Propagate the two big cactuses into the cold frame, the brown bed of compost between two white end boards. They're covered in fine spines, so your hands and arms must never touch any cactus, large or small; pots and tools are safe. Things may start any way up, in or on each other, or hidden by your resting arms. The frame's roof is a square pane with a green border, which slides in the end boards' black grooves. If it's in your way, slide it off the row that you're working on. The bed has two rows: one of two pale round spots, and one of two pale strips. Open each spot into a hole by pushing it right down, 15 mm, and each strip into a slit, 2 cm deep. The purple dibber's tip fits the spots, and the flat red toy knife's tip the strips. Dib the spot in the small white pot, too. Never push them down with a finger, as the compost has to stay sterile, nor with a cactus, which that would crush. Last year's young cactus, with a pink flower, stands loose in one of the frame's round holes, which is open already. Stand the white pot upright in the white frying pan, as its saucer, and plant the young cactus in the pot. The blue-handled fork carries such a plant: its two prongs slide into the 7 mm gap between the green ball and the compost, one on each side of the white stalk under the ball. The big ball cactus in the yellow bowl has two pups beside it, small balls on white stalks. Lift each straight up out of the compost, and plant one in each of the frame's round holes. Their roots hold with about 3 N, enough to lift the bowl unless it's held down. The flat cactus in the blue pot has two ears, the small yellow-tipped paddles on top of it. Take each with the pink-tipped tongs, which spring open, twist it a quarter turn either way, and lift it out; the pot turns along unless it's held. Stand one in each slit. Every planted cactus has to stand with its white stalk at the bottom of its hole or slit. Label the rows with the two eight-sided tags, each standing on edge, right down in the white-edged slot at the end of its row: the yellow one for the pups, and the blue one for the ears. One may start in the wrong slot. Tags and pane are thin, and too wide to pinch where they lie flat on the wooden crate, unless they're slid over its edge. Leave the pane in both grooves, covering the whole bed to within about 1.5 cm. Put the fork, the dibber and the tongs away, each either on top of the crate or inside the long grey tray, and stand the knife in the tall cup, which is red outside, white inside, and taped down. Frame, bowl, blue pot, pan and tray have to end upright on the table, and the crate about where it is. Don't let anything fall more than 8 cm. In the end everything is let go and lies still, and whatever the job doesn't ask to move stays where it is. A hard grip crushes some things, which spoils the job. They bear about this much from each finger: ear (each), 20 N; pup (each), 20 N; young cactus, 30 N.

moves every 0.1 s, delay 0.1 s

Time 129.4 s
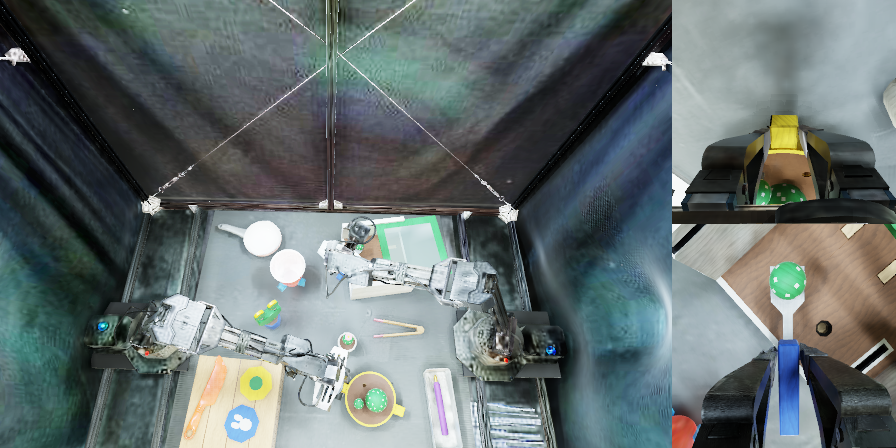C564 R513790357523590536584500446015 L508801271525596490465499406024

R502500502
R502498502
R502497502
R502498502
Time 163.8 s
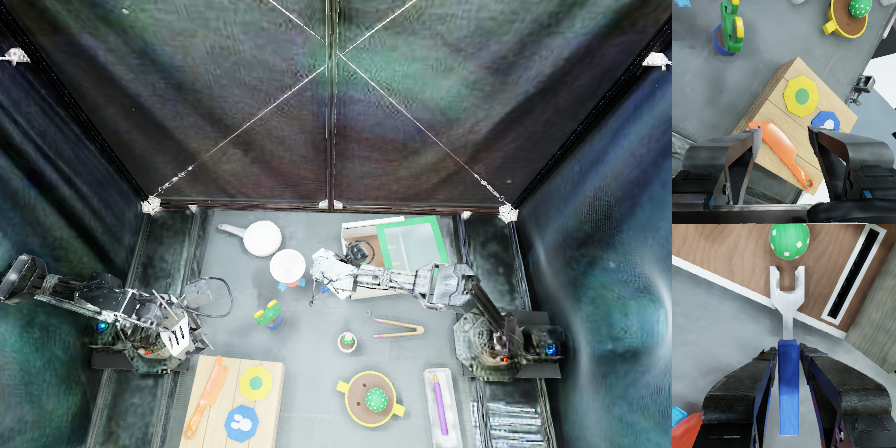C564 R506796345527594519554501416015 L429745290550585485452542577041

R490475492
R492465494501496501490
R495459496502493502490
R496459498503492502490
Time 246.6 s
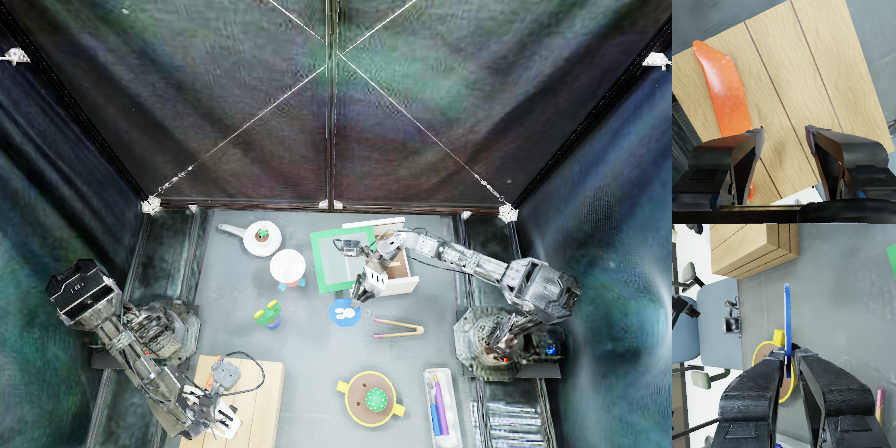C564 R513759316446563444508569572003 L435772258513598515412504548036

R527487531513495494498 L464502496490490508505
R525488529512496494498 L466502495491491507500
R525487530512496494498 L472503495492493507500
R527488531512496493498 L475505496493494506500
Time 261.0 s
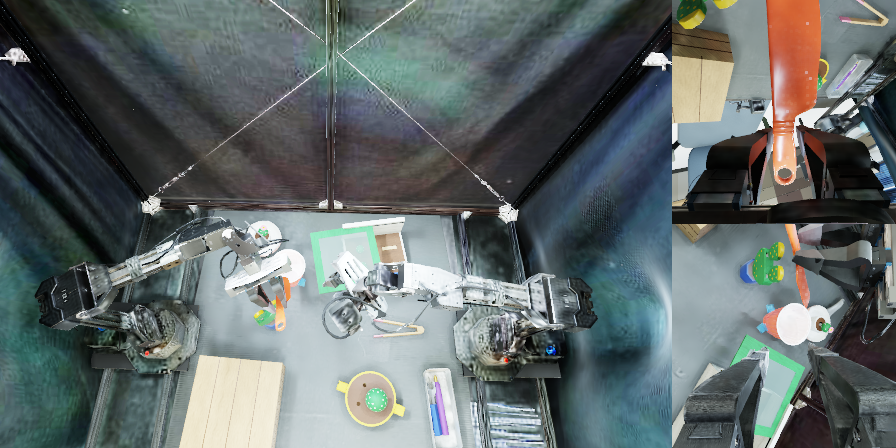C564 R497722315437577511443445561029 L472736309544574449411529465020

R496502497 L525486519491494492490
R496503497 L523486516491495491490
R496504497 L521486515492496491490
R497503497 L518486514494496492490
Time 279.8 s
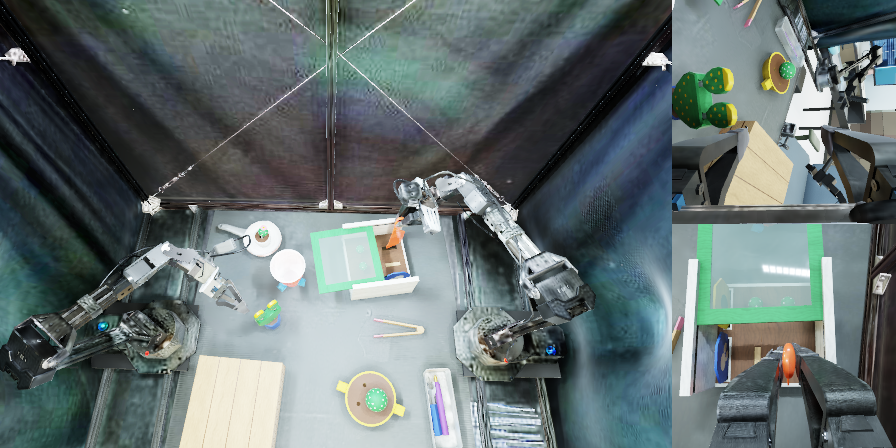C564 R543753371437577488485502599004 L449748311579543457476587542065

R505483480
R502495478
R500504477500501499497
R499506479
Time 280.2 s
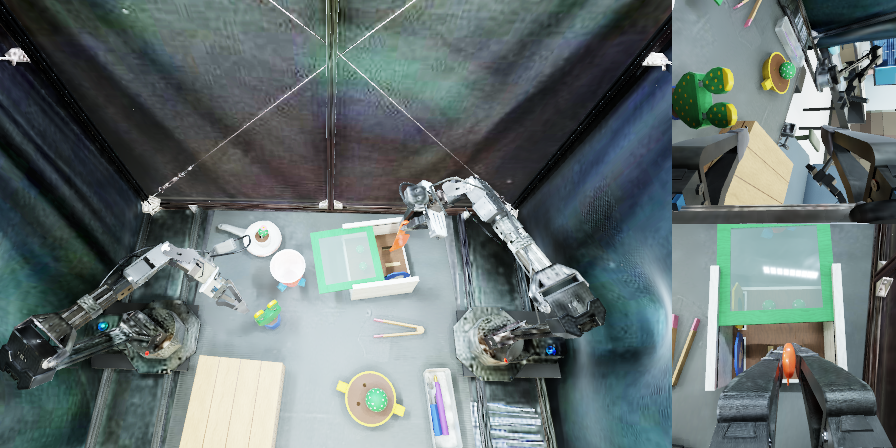C564 R545748365437577490486501599004 L449748311579543457476587542065

R499504484
R499503489
R500505493
R499506495
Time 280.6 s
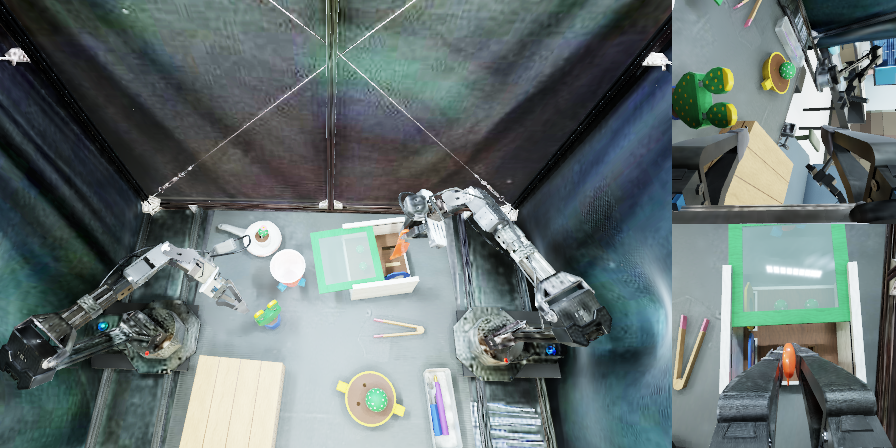C564 R545750360437577490486502599004 L449748311579543457476587542065

R499508495
R499508494
R498507495
R498505496
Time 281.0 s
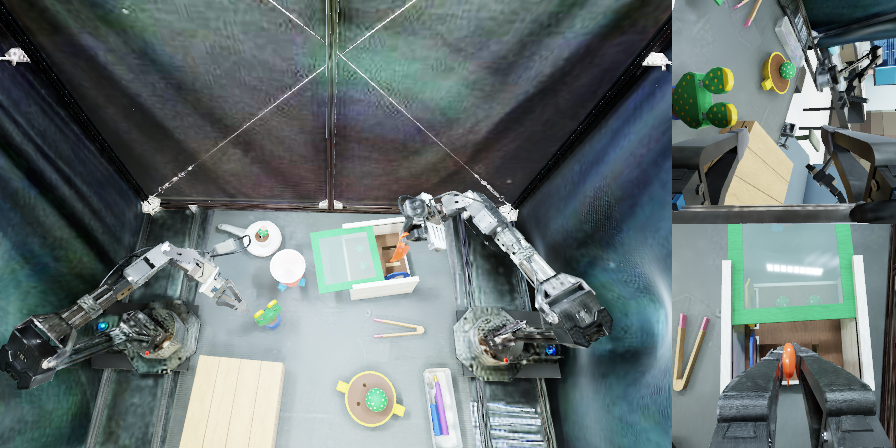C564 R545753359437577490487502599004 L449748311579543457476587542065

R498502497
R498500498
R499500498
R499499497
R499499498
R498500498
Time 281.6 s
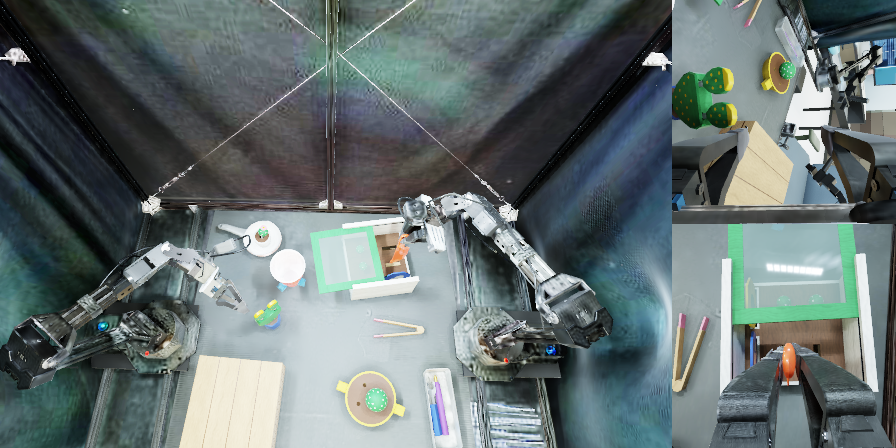C564 R545754359437577490487502599004 L449748311579543457476587542065

R499500498
hold
hold
hold
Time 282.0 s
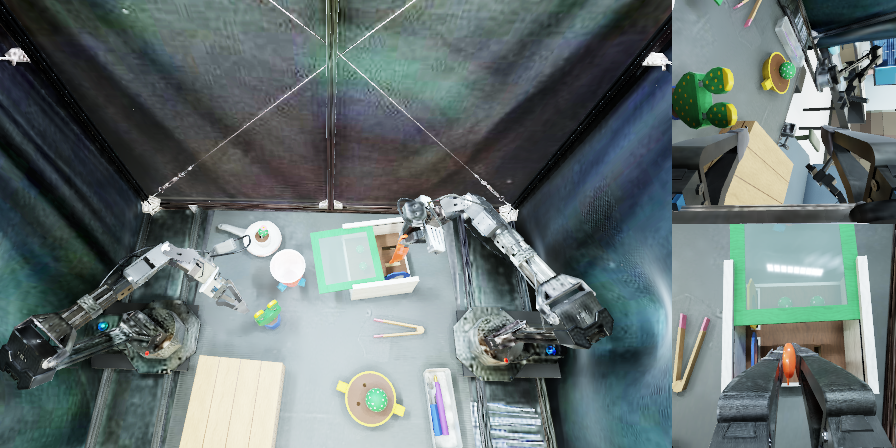C564 R545753358437577490487502599004 L449748311579543457476587542065

hold
R500503500
R499505501
R499508500
R500510500
R501512500499500499497
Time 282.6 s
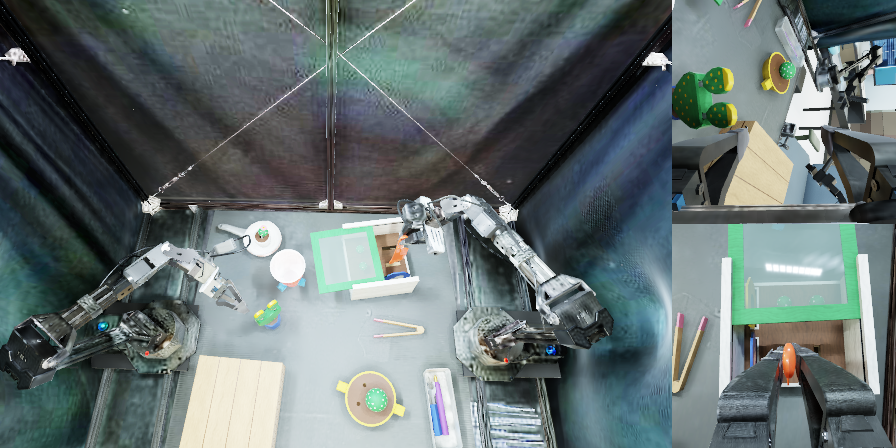C564 R545755358437577491487501599004 L449748311579543457476587542065

R502512499498500499497
R501513498
R502515498497500498497
R502514499498501498497
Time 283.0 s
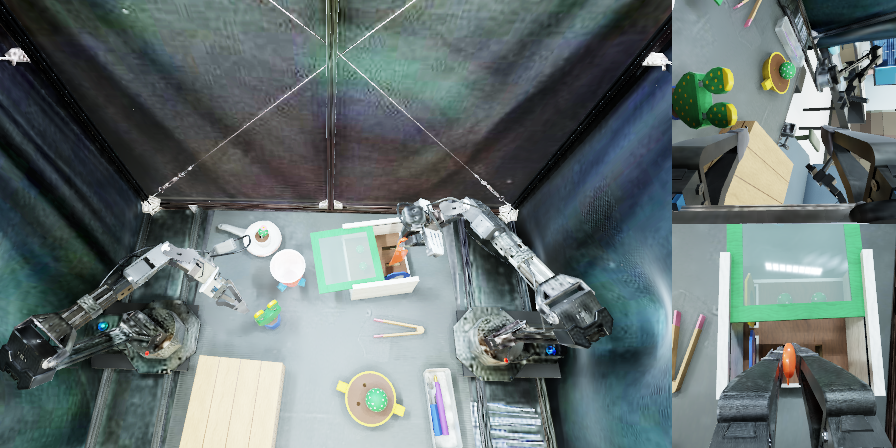C564 R545758358437577491486501599004 L449748311579543457476587542065

R502515499497501498497
R502514499
R502513499
R502514499
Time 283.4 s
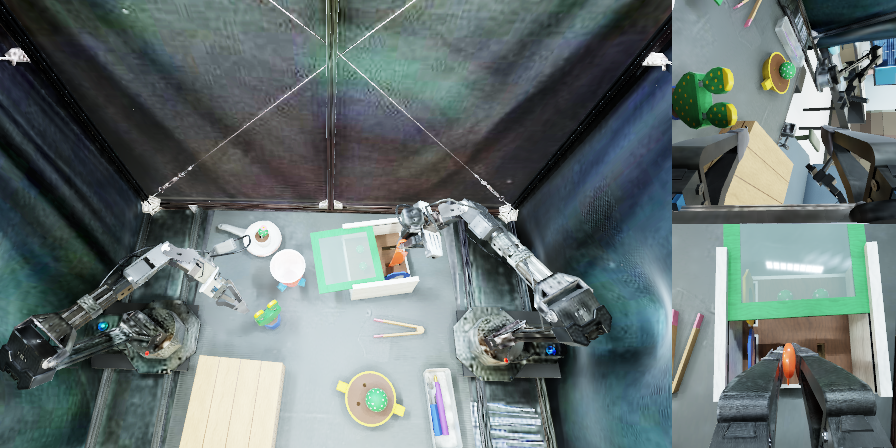C564 R545761358437577490487502599004 L449748311579543457476587542065

R502513498
R502511498
R503510498
R504510498498499498497
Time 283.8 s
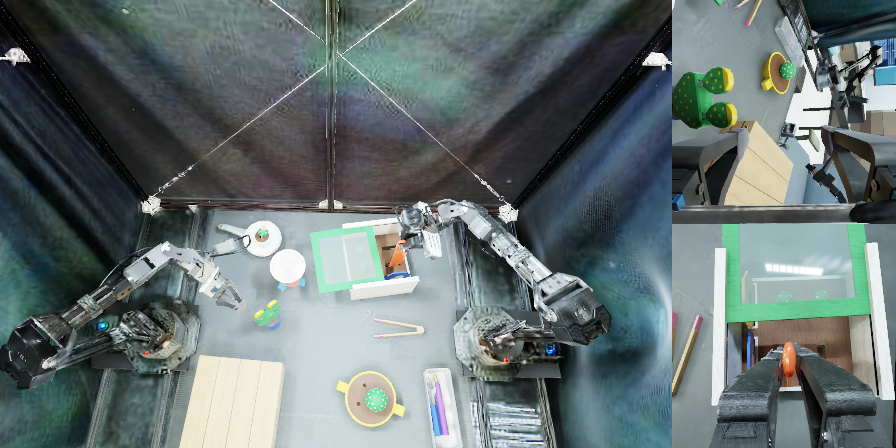C564 R545761358436577491487502599004 L449748311579543457476587542065

R503510498498499497497
R504510498498499497497
R504510499498500497497
R504510498498499497497
R504510499498499497497
R502501500499500498497
R500491502500500499497
R500481502
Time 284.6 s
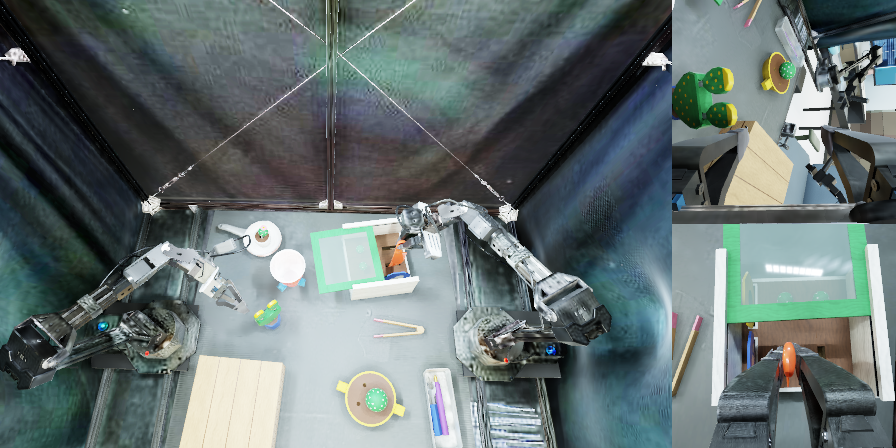C564 R545761358437577490487502599004 L449748311579543457476587542065

R500471503
R500465502
R500463502
R498457508500505498497
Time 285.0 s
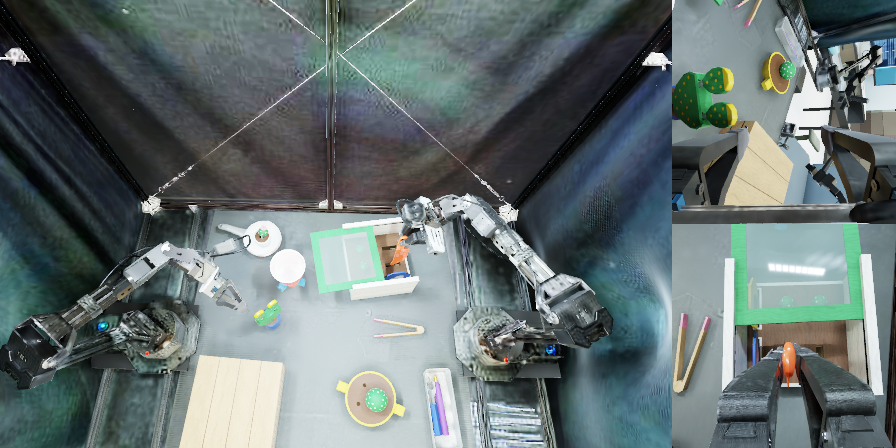C564 R545753358437577489486503599004 L449748311579543457476587542065

R497451512499509496497
R484447513498513497497
R472447512497514498497
R463463509496513499497
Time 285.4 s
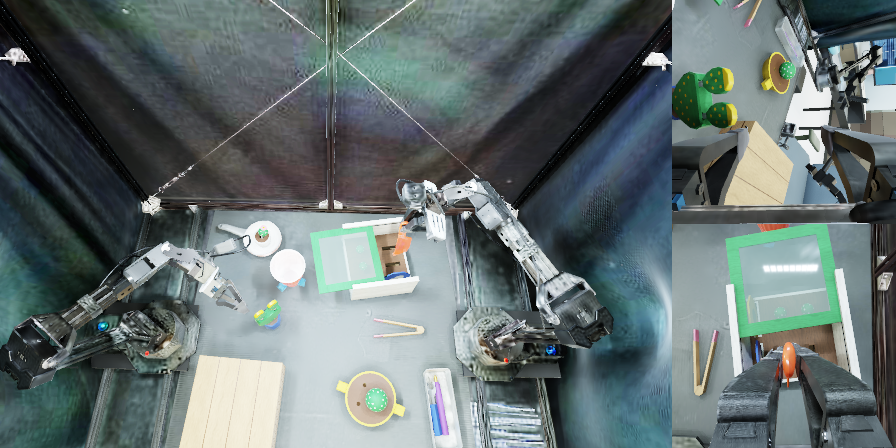C564 R542736361439579494499506600004 L449748311579543457476587542065

R459478507496511501497
R458487507496510502497
R472491507498507502497
R472496507499507501497
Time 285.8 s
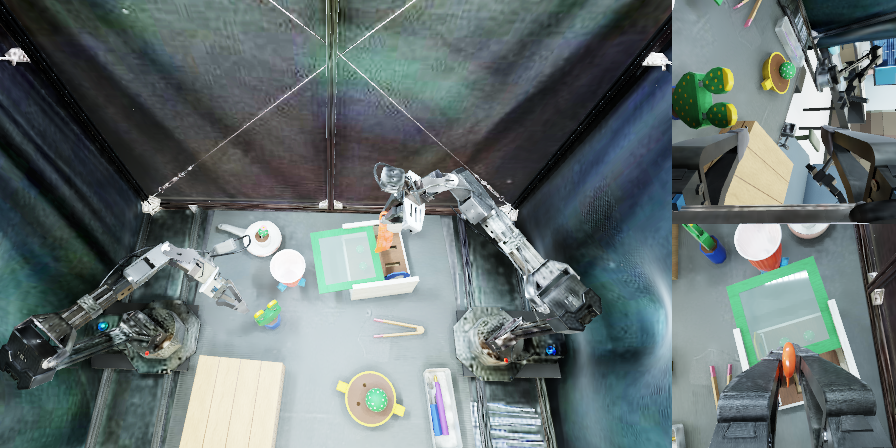C564 R528729362438578497512513598004 L449748311579543457476587542065

R467498506498508502497
R459500505497509502497
R470499504498506502497
R470497504498506503497
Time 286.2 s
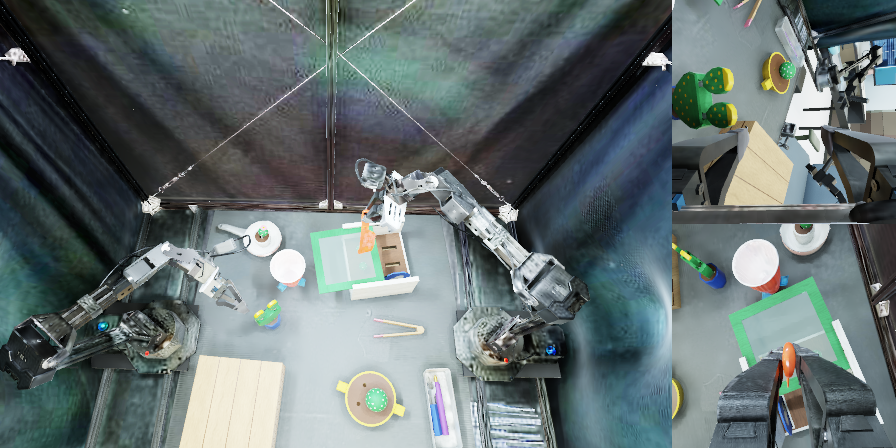C564 R517730363437578499520518596004 L449748311579543457476587542065

R466496506497509503497
R459497506496510503497
R470496503498507502497
R470495503499507503497
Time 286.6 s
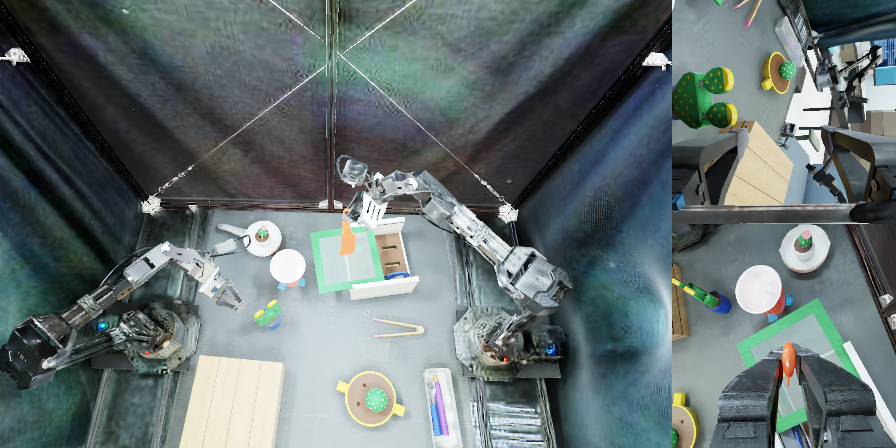C564 R505731363436576501529524593004 L449748311579543457476587542065

R465495505498509504497
R458495505497510505497
R470494503499507504497
R470497503499507504497
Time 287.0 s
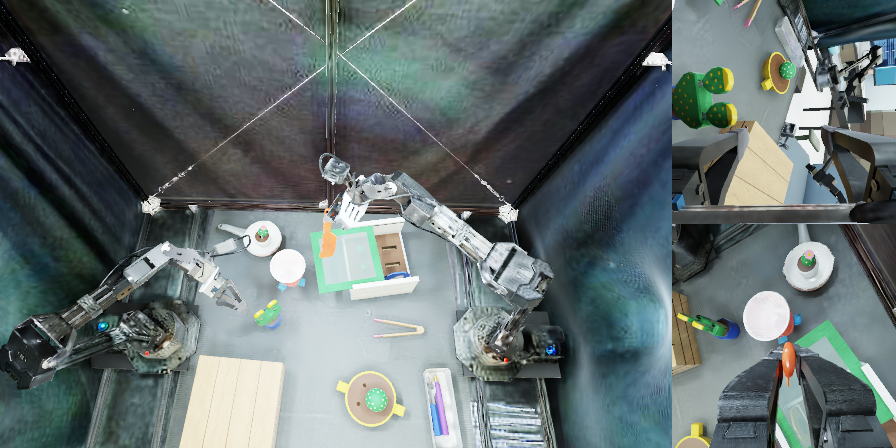C564 R494731364434575503537529588004 L449748311579543457476587542065

R466498505499509504497
R461502505498511504497
R472499502499507503497
R476506503500505503497
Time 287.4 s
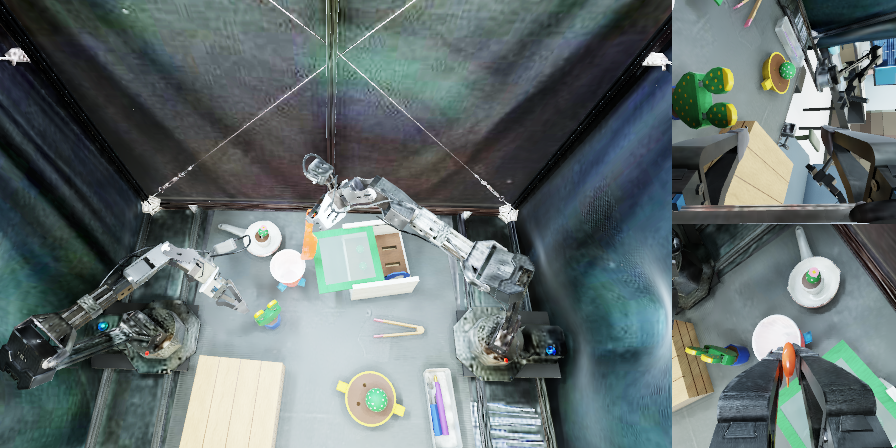C564 R482734364433574507546534582004 L449748311579543457476587542065

R477514505500506503497
R482511505501506503497
R489511501501503502497
R494516499
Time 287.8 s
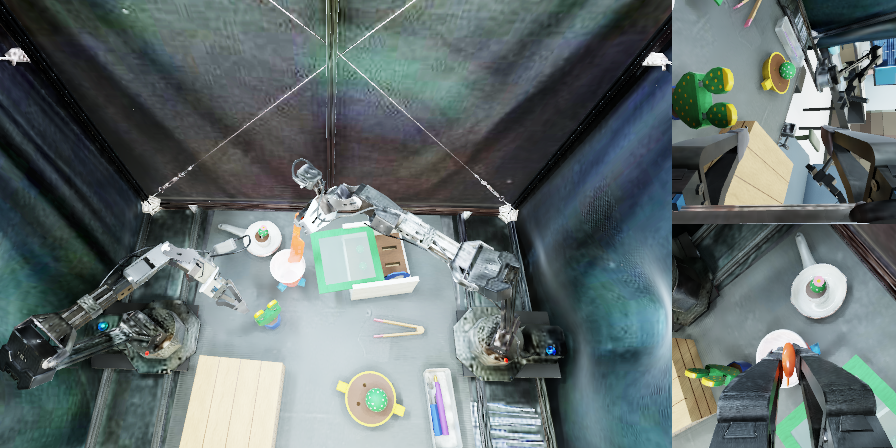C564 R475740364432572509549536579004 L449748311579543457476587542065

R497519498
R497523498
R497521497
R497520497
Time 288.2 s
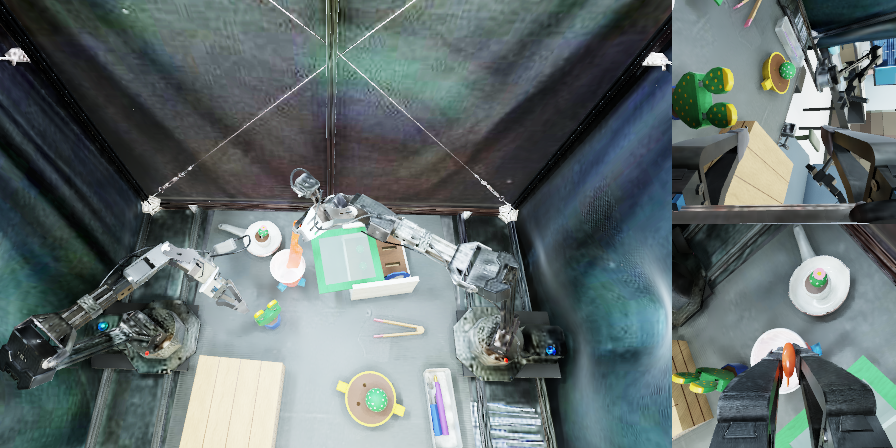C564 R474749363432573510550537578004 L449748311579543457476587542065

R497520496
R497520496
R498513498
R498510499
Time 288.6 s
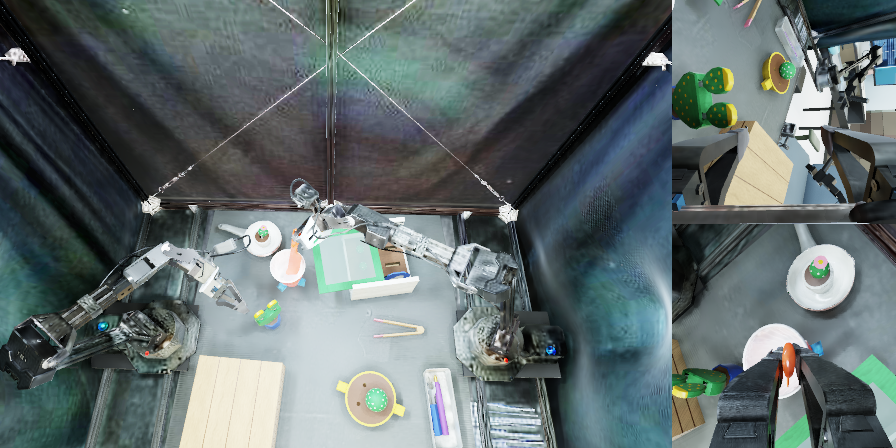C564 R473757361432572510550537578004 L449748311579543457476587542065

R498510499
R497511499
R498506500
R498505500
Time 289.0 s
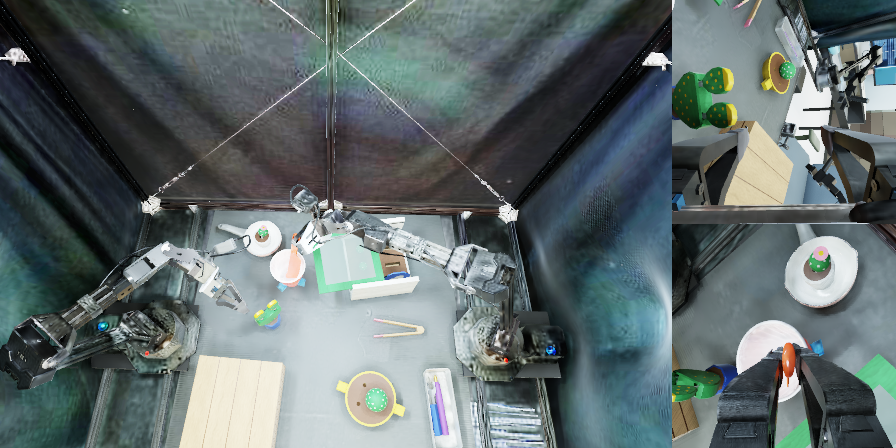C564 R473762361432572510550537578004 L449748311579543457476587542065

R499503501
R498503500
R498504499
R498504499
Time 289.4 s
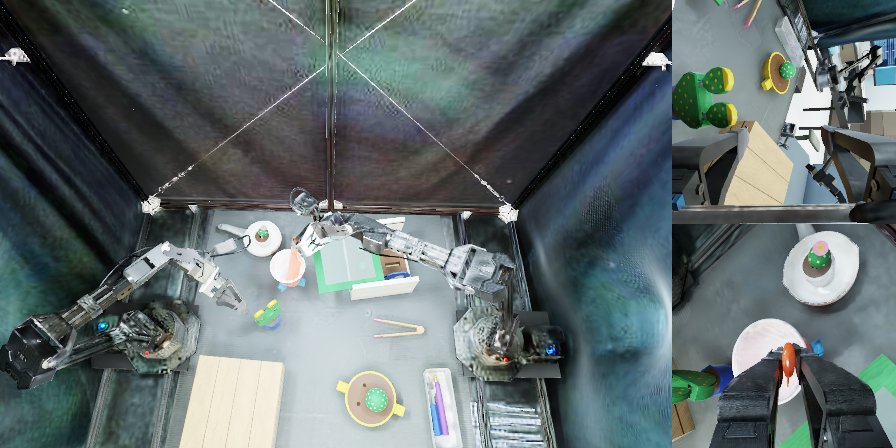C564 R472765360432572510550537578004 L449748311579543457476587542065

R498503499
hold
R499498501
R499497501
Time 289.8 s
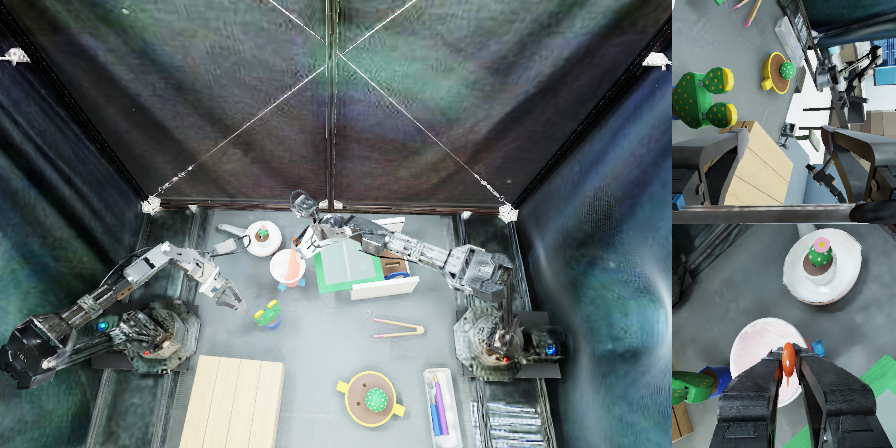C564 R472767360431572510550537578004 L449748311579543457476587542065

R500499501
R500498501
R500498501
hold
R500498501
R500498501
R500498501
R500498501
R501499501
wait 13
R500499501500500500537
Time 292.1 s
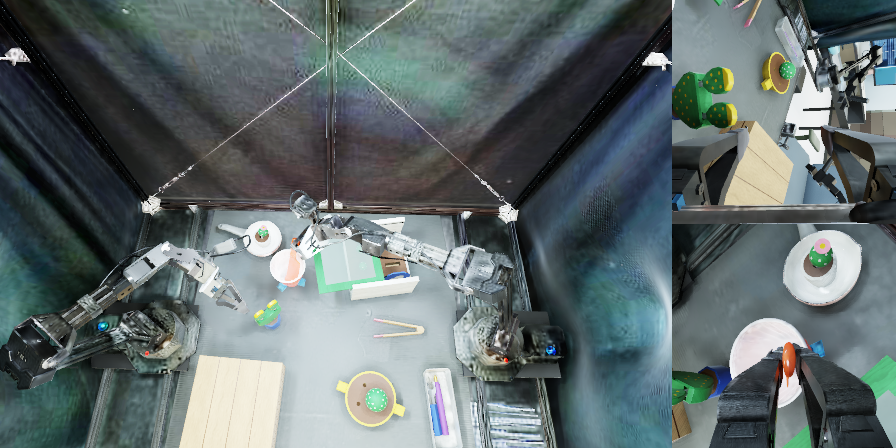C564 R472767360431572511550536579004 L449748311579543457476587542065

R500499501500500500537
R500499500500500500527
R499498500500500500508
R499498501
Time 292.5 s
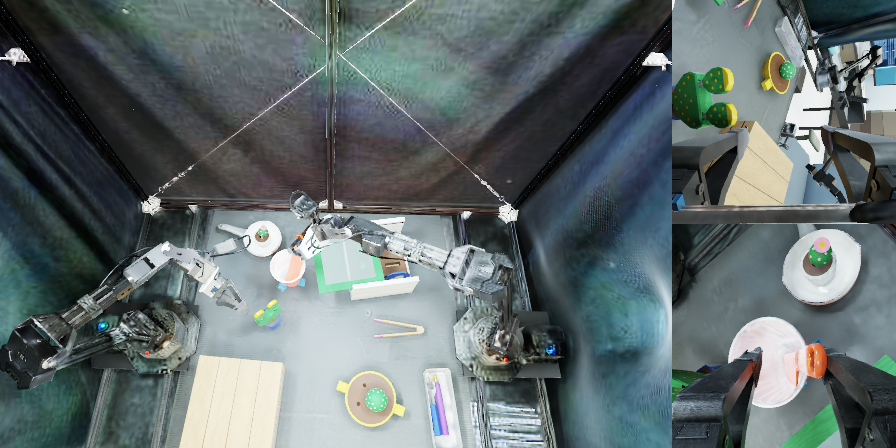C564 R472767360432572511550535579039 L449748311579543457476587542065

R499499501
R499497501
R499498501
R498497501
R498499500
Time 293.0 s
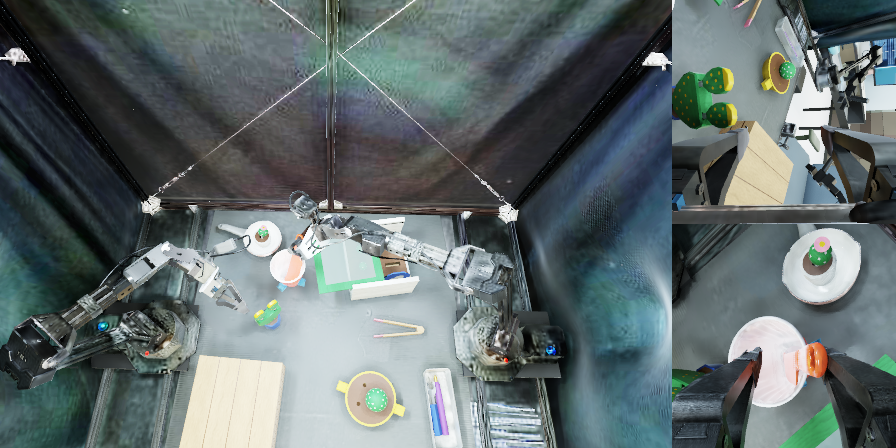C564 R472767360432572511550535579039 L449748311579543457476587542065

hold
hold
hold
hold
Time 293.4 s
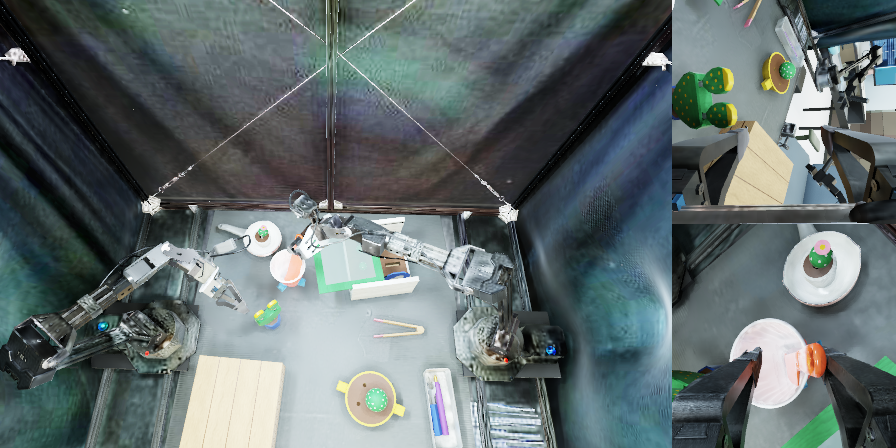C564 R472766360431572511550536579039 L449748311579543457476587542065

R500502499
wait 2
R507491499500500500509 L498498507504502497500
R513480498500500500509 L495496514507505494500
R523472494501499501515 L494500521510507491500
R529471491501498502511 L493505525512508489500
R524479492501498502506 L495504518509506491500
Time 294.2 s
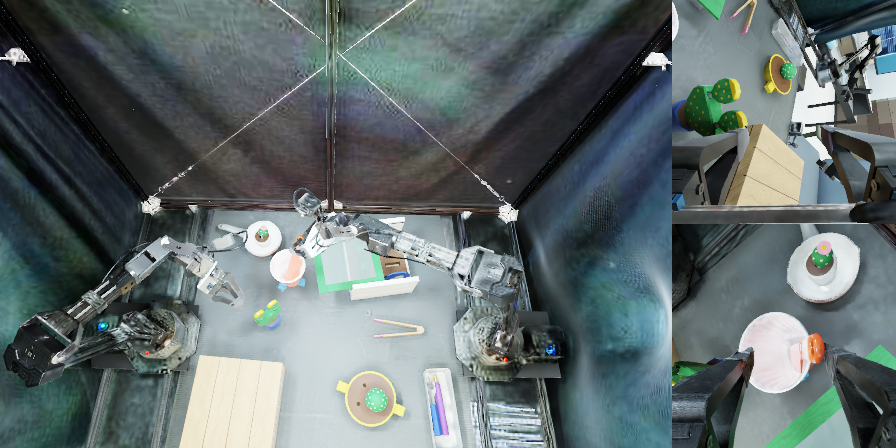C564 R476760358431571510549536580054 L447749316579541455486584552065

R524493486502496503500 L496507514507505492500
R527505477503493503500 L497509512507506492500
R530507472504492504500 L497513513507506492500
R523507480502495503500 L497510508505504494500
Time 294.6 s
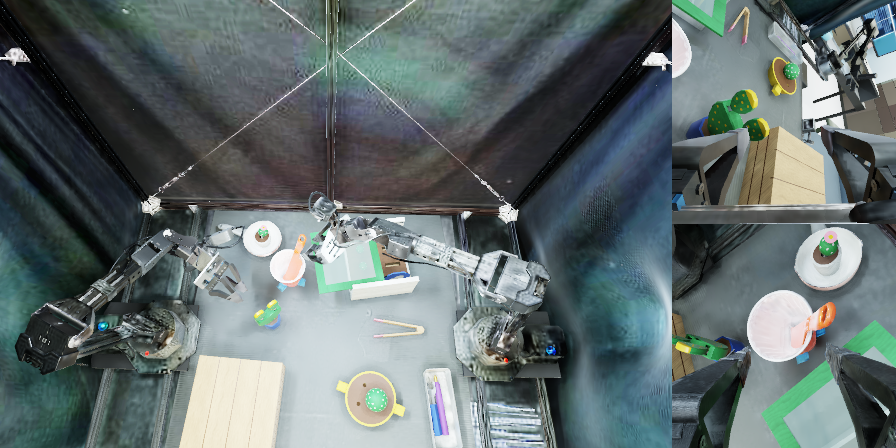C564 R485757353427568508542535584057 L445753321580538453499579562065

R523508478502496503500 L497511507505504494500
R525511473503494503500 L496514507506505492500
R528511468504493504500 L495518507506506492500
R520510474502495503500 L496513505503504494500
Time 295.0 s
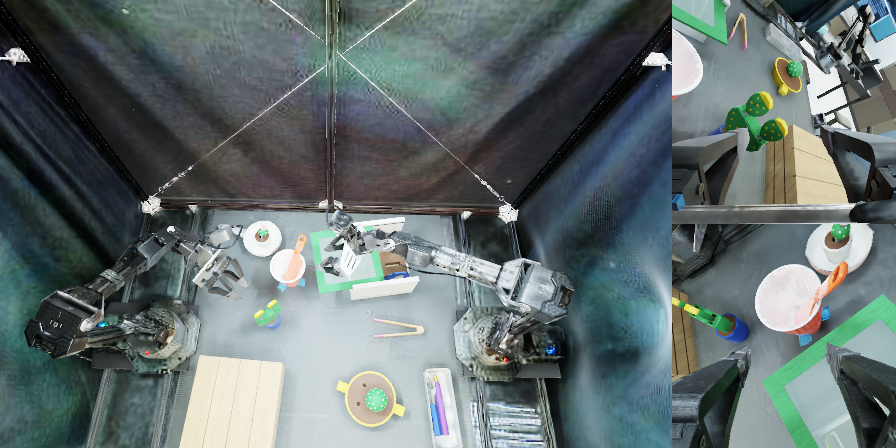C564 R493758345423564507534532588057 L445757324580535451510572569065

R520510474502496502500 L496512504504504494500
R525511471503495502500 L496514505506506493500
R528510466504493503500 L495517505507506492500
R521510473502495502500 L496513503504504494500
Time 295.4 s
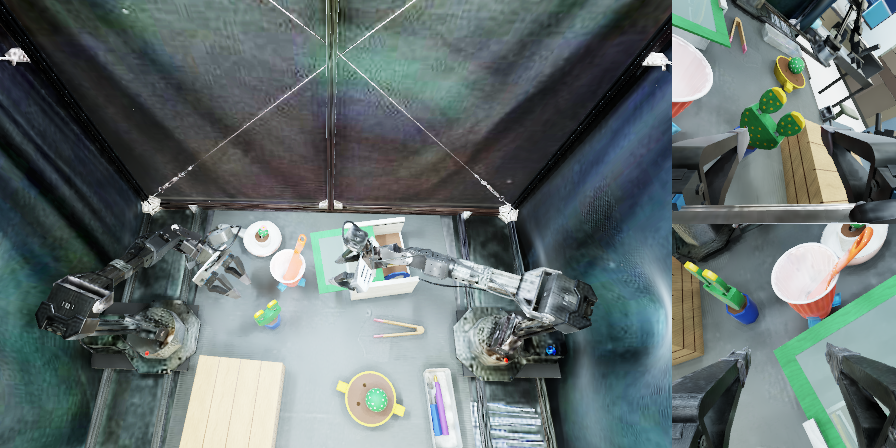C564 R501759337420560505527529592057 L444762327579533449521565573065

R521513475502496502500 L497512502504504494500
R525516471503495501500 L497515501506506492500
R529516467503494501500 L497518501507506491500
R521515474502495500500 L497513500504504494500
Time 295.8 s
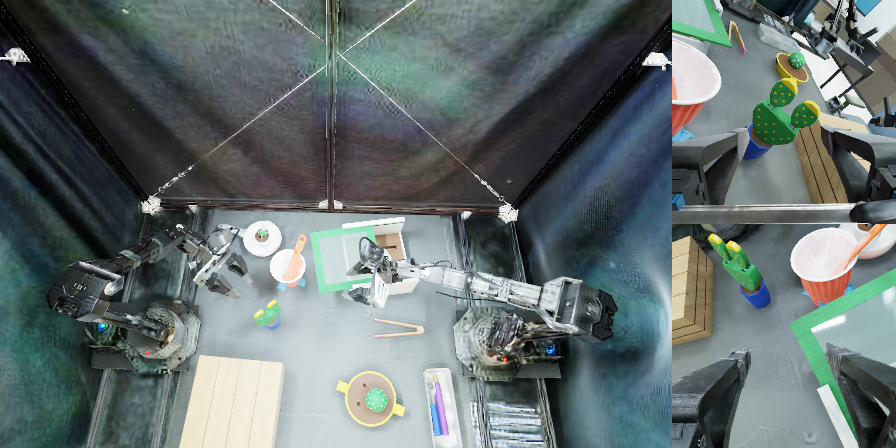C564 R509760328417556504521524595057 L443768329579530446531556577065

R522521478502496499500 L498514498504504494500
R526527477503496498500 L499517497506505493500
R530529473503495498500 L499520497507506492500
R522525479501496498500 L499514496504504494500
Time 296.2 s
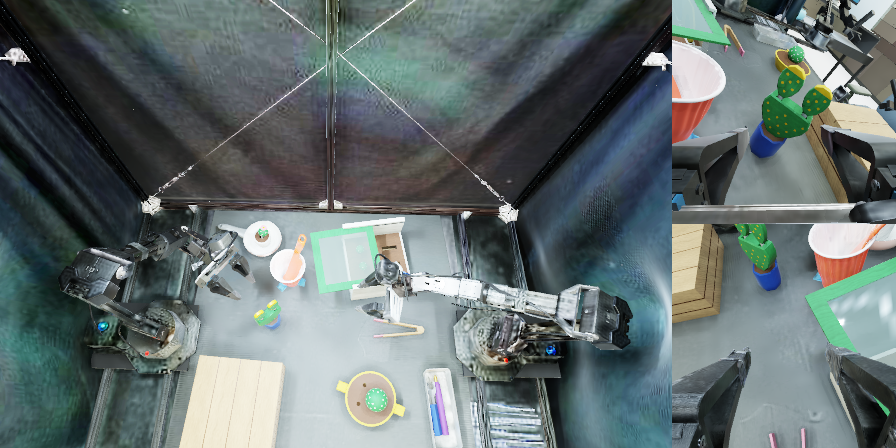C564 R517763321416554503515519597057 L443774330578528444540546579065

R522529483501497496500 L499514495504504494500
R526534484502497495500 L499518495506505493500
R530539482503496494500 L499520494507506492500
R523532486501498494500 L499514494505505494500
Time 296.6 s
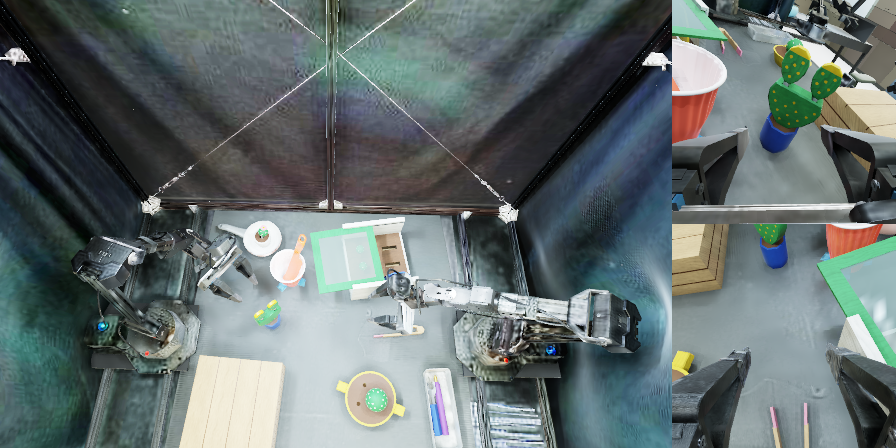C564 R525770316416554502512513598057 L443780330577526442548535580065

R524533488501498493500 L499514493504505494500
R527537490502497492500 L500516493506506493500
R531542490503496492500 L501519494507506492500
R524534491501497493500 L501513494505505494500
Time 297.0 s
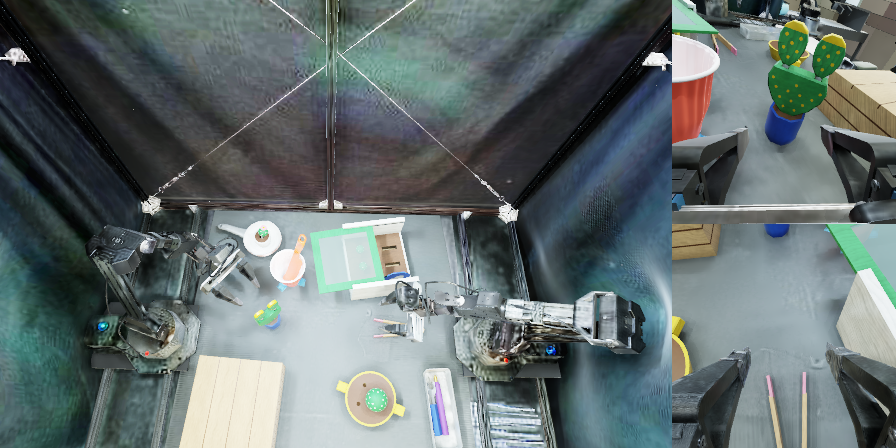C564 R533778313419558503509508599057 L443787329576524440555524580065

R524533493500498493500 L505511493506505493500
R527535493501498492500 L508510491506505492500
R527536494501498492500 L508511490506505493500
R525533495500499492500 L507509491505504494500
